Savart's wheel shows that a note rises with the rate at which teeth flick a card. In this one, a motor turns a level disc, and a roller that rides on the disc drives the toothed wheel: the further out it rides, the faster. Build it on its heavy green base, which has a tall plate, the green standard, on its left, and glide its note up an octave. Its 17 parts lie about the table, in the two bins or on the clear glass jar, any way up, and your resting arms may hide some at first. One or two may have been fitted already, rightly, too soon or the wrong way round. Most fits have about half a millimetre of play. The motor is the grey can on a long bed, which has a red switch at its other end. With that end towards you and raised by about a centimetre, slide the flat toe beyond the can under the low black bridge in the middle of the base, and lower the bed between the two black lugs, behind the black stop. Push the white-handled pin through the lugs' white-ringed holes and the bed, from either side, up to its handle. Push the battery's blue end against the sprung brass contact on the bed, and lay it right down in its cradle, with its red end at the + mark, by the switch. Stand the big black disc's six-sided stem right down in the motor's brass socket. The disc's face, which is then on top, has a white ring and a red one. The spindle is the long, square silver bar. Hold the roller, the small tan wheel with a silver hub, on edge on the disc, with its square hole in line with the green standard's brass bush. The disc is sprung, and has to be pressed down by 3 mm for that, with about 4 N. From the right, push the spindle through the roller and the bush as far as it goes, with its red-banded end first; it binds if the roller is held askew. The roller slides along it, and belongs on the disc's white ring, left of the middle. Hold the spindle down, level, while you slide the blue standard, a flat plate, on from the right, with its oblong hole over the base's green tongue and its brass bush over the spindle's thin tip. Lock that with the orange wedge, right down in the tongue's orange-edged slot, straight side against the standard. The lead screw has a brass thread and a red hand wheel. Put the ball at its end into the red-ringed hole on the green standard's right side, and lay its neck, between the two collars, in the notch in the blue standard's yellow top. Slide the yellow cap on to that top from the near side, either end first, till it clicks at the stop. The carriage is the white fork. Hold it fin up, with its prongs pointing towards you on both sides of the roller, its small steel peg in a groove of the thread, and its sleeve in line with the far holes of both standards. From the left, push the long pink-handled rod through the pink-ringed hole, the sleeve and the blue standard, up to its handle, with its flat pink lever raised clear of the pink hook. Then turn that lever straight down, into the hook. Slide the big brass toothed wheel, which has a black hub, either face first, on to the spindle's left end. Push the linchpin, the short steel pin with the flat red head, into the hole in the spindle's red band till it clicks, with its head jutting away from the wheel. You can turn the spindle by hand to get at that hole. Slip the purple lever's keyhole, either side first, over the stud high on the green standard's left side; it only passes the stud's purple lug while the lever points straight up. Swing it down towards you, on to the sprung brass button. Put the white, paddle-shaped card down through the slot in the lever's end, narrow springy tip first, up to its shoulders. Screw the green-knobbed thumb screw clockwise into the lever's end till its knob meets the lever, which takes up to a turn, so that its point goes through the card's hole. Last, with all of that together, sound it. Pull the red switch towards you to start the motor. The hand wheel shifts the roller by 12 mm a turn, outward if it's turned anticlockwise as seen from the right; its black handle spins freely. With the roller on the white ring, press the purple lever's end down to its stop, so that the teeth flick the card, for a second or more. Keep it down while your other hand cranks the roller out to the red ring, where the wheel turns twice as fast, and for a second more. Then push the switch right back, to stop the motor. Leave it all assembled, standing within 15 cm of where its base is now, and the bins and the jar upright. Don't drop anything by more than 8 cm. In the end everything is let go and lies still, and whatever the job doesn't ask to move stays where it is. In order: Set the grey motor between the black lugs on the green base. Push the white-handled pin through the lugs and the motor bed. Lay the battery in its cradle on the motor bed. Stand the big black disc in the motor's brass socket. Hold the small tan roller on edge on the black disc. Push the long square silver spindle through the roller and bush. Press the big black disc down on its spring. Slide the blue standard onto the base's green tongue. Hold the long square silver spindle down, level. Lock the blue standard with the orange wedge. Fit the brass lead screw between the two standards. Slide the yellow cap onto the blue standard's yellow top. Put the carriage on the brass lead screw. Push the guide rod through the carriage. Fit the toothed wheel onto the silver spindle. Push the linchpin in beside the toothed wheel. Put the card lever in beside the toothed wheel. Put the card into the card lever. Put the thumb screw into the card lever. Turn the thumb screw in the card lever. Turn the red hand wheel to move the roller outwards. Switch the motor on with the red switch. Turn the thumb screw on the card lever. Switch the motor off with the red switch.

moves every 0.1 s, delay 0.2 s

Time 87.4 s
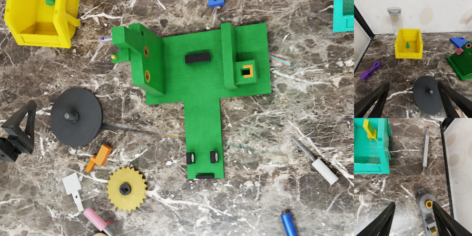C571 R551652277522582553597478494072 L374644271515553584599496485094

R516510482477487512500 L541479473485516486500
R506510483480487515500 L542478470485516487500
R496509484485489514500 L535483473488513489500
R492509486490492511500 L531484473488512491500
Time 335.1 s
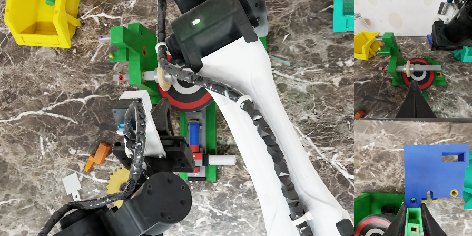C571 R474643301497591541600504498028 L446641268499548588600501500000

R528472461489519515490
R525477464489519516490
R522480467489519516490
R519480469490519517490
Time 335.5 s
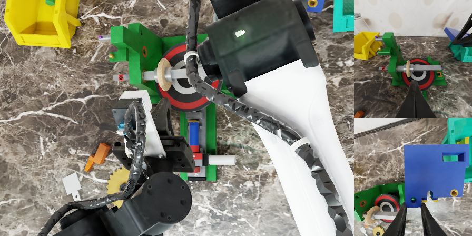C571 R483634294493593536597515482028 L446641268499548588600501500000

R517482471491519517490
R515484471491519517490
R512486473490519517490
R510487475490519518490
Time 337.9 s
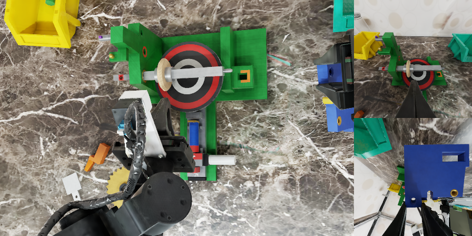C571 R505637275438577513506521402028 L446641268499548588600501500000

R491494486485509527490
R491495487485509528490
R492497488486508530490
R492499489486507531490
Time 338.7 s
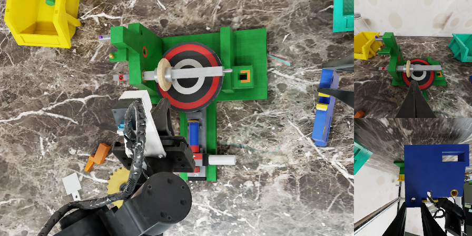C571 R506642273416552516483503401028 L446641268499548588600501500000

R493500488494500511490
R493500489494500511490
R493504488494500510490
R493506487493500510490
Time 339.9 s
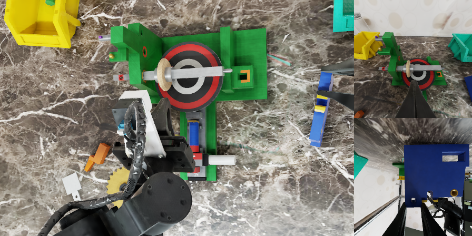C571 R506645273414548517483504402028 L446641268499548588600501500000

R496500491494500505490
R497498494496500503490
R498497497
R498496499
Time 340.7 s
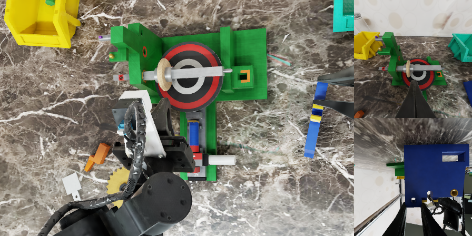C571 R505646270411543514483496402028 L446641268499548588600501500000

hold
hold
hold
hold
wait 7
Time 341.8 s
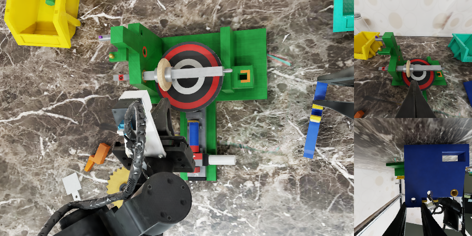C571 R504646270411543514483496402028 L446641268499548588600501500000

hold
hold
hold
hold
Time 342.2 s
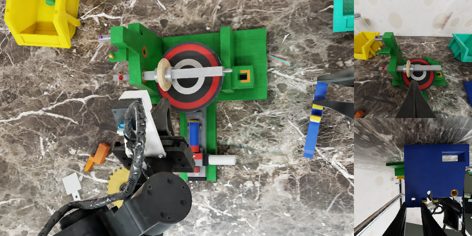C571 R504646270411543514483496402028 L446641268499548588600501500000

hold
hold
hold
hold
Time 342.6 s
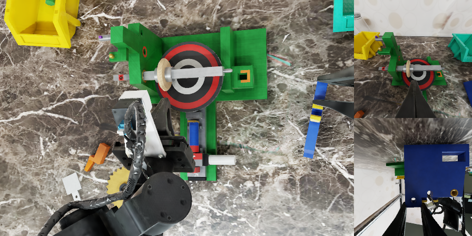C571 R504646270411543514483496402028 L446641268499548588600501500000

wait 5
R500501500
R500502500
R500503500
R500505500
R500505500
R500505500
R500505499
R500505499
R500505499
R500505498
R500504498
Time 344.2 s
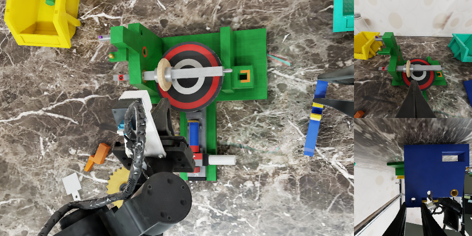C571 R505646270411543515483498402028 L446641268499548588600501500000

R500504498
R500503499
R500502499
hold
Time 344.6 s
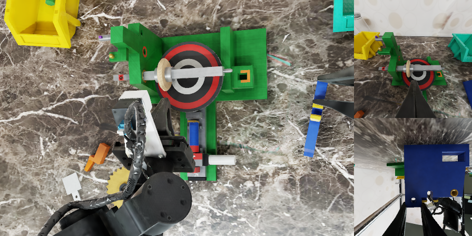C571 R505647270411543514483497402028 L446641268499548588600501500000

R500501500500500500515
R500501500500500500515
R500501500500500500514
R500502500
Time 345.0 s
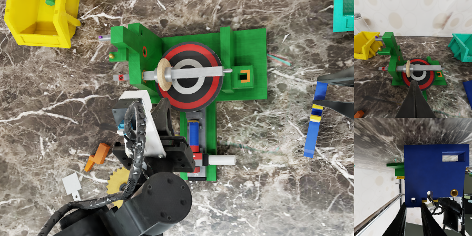C571 R504647270411543514483497402034 L446641268499548588600501500000

R501502500
R501503500
R501503500
R501502500
R501502500
R501502500
R500502500
R500502500
R500502500
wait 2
R501493499
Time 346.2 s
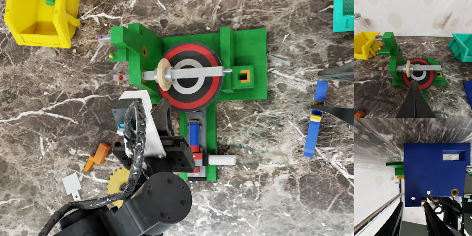C571 R504646270411542515483497402041 L446641268499548588600501500000

R502485499
R504477498
R507470500
R506472500506497494500
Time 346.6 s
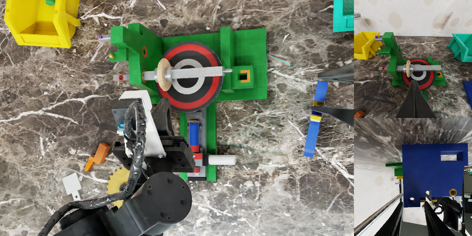C571 R504646269411543513483494402041 L446641268499548588600501500000

R504477497510494488500
R501483495513491483500
R500484494515489481500
R499485495516488480500
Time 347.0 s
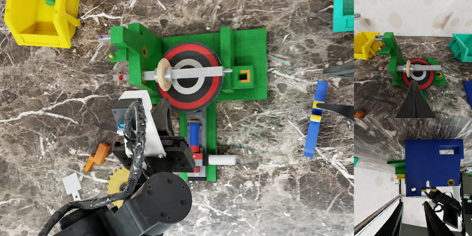C571 R506643270413547513484497401041 L446641268499548588600501500000

R499486496517487480500
R501488496517487480500
R503488498517486480500
R503488499517485481500
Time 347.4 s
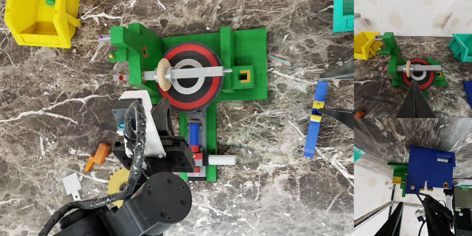C571 R506642269423563509497511401041 L446641268499548588600501500000

R504487500518485481500
R504487500518484481500
R504486500518484481500
R504485501518483482500
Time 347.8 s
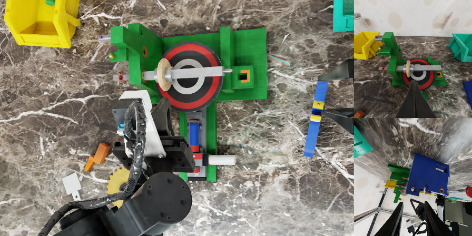C571 R506642268432573507511519402041 L446641268499548588600501500000

R504485502518482482500
R504485502518482482500
R504484503518482483500
R503484504518481483500
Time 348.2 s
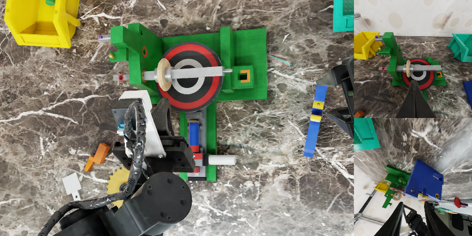C571 R506642268446584505532527409041 L446641268499548588600501500000

R504483505518481483500
R503483506518480483500
R503482506517480483500
R503482506517480483500
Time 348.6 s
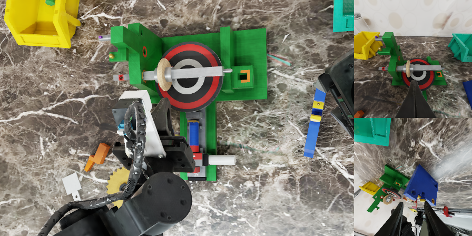C571 R506642269458591506551529419041 L446641268499548588600501500000

R502481507517480484500
R502482507516480484500
R502481508516480484500
R502480508516479483500
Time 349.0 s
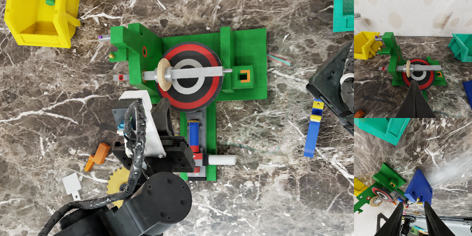C571 R505642269469595507567527431041 L446641268499548588600501500000

R501481508516479483500
R502481508516480483500
R502480509515480483500
R503480509515481482500
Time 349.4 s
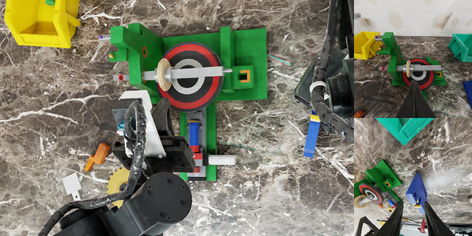C571 R504642269481598509583521448041 L446641268499548588600501500000

R502481509514481481500
R503481509514482480500
R503482509514483480500
R503485509512488485500
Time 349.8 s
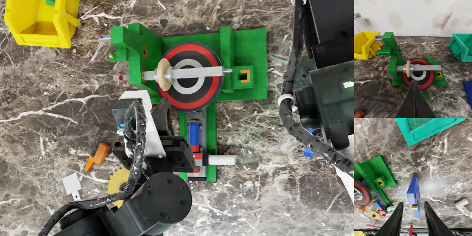C571 R502643269497599512594507467041 L446641268499548588600501500000

R503488507511493490500
R502492504509497495500
R502491503507498497500
R499489504507498498500
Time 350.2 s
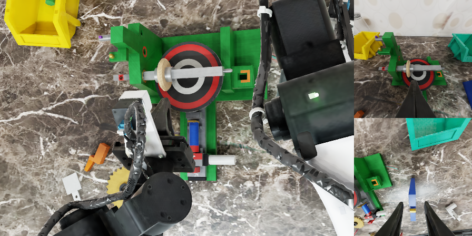C571 R502643269507598517597497476041 L446641268499548588600501500000

R497489505508498499500
R496492503507498499500
R497493502507499500500
R498489504507499500500
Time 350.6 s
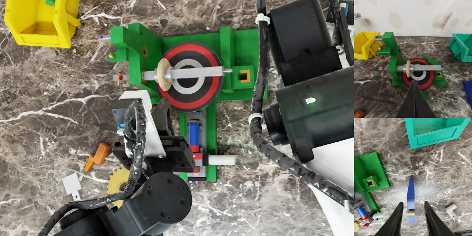C571 R502645268508598517597496477041 L446641268499548588600501500000

R498486505507499500500
R498484506507499500500
R498484506507499500500
R499484506507499500500
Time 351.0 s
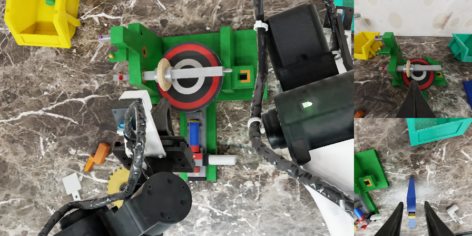C571 R502647268508598517597496477041 L446641268499548588600501500000

R499484506507499500500
R499485505506499500500
R499490504504500500500
R499496503
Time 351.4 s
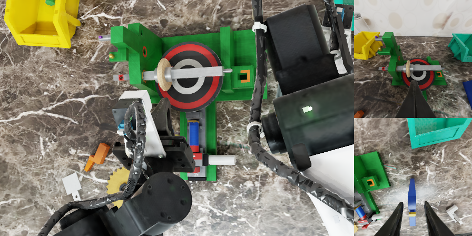C571 R501645268508598520597496478041 L446641268499548588600501500000

R500499502
R500499502
R499499502
R499499502
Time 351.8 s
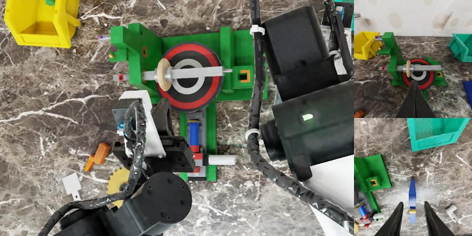C571 R501643269509597522597497478041 L446641268499548588600501500000

hold
hold
hold
R500502499
R500502499
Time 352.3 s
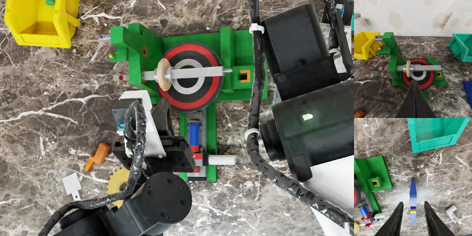C571 R501642269508597523597497478041 L446641268499548588600501500000

R500502499
R500502499
R500502499
R500502499
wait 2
R500508501
R500514504500500499500
R500519505
R501523504
R502523502
R502518502
R502515502
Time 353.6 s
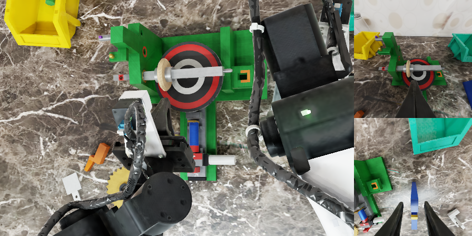C571 R501645270508597524597497478041 L446641268499548588600501500000

R502515502
R503518501
R503519501
R504517500
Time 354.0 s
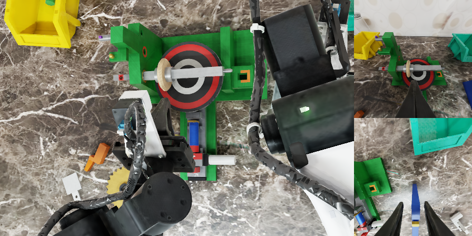C571 R501648272508597525597498478041 L446641268499548588600501500000

R504514500
R504511499
R504510499
R504510498
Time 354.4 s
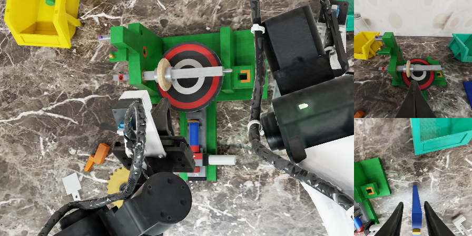C571 R500650272508597525597498478041 L446641268499548588600501500000

R505510497
R504509497
R503505498
hold
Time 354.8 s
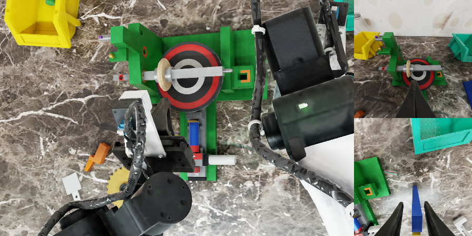C571 R501652271509597523597497478041 L446641268499548588600501500000

hold
R500500501500500500460
R500500500500500500460
R500500500500500500479
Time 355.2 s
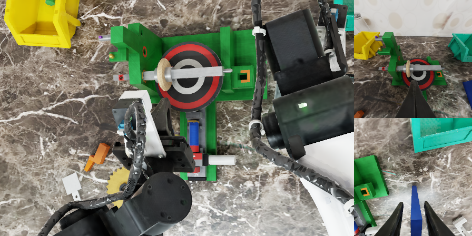C571 R501653271509597523598496478031 L446641268499548588600501500000

R500500500500500500486
R500500500500500500486
R500500500500500500486
hold
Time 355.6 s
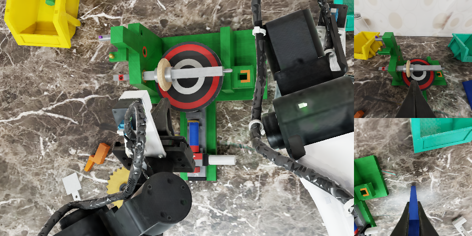C571 R501653271509597523598496478014 L446641268499548588600501500000

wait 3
R500493500 L509499512
R500486500 L518498524
R500482500 L524498530
R500474500 L515503530
R499467502 L504509526
R500472505501495498490 L500517519
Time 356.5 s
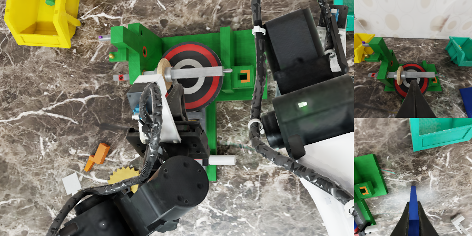C571 R501651271510597522598495478014 L453641275500547588600500501000

R500479507500489495490 L502520515
R492485517500488496490 L505513509
R484490527499488498490 L505506506
R482491527500491500490 L503502504
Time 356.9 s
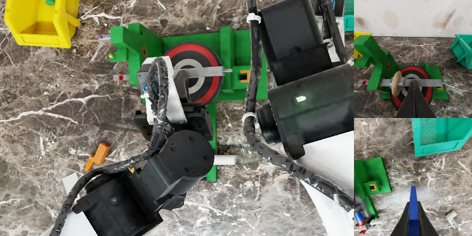C571 R501646273510597523598494483014 L452646279498549587600502501000

R479489529501493502490 L501502503
R475487527502493504490 L501503503
R475486525502494504490 L500504503
R471488525501494504490 L500504502
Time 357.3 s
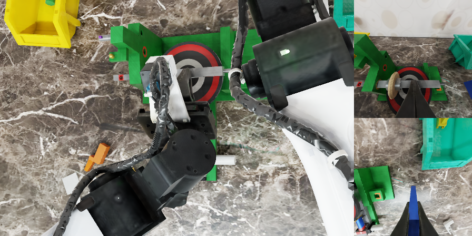C571 R497645284510597523599492491014 L453646279499548588600501500000

R470491522500494503490 L499503501
R471492521499494503490 L500502500
R475498513499495503490 L500502500
R480501507498497502490 L499502500
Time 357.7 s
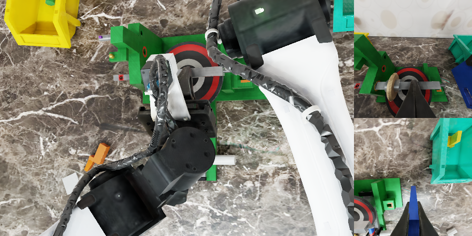C571 R491644294507596526600494494014 L453646280500548588600501500000

R483502503498498502490 L499502500
R486498503 L499502499
R486497500 L499502499
R486496498 L499502499
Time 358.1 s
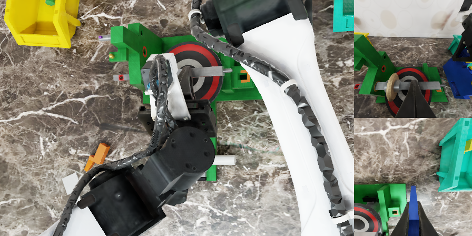C571 R486648298506597524600494497014 L453646280500548588600501500000

R485496499 L499502499
R483497499 L499502499
R484498500501500503490 L499502499
R484498501502500503490 L499502499
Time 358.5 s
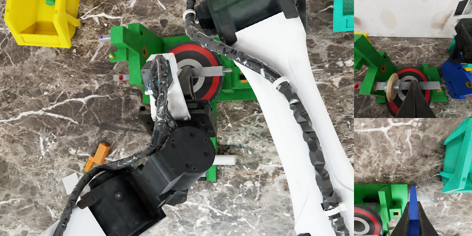C571 R484649298506597523600494498014 L453646280500548588600500500000

R486495503503500503490 L499502499
R488493503503500503490
R490494503502501503490 L499502499
R492494502502501502490
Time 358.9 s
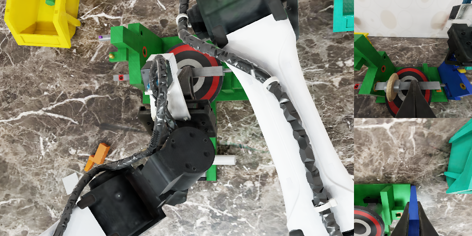C571 R482650297506597523600494499014 L453647280500548588600500500000

R492493502502501502490
R492492502502500502490
R493492502502500502490
R494494501
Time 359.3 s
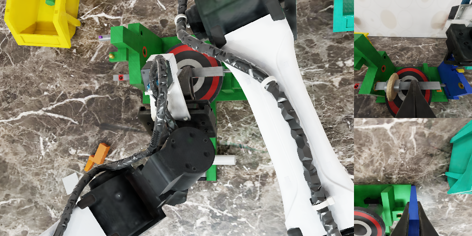C571 R482650298506597523600494498014 L453647280500548588600500500000

R495497500
R498499499
hold
R502499501
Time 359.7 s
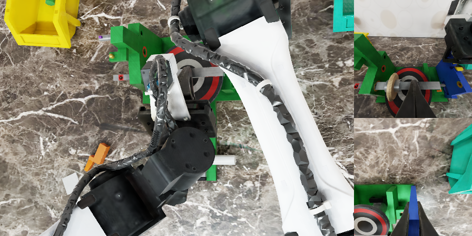C571 R480649298505597524600496498014 L453647280500548588600500500000

R502499501
R502499501
R502499501
hold
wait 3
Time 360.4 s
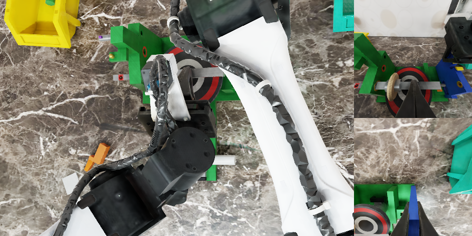C571 R479649298504597524600496499014 L453647280500548588600501500000

hold
hold
hold
hold
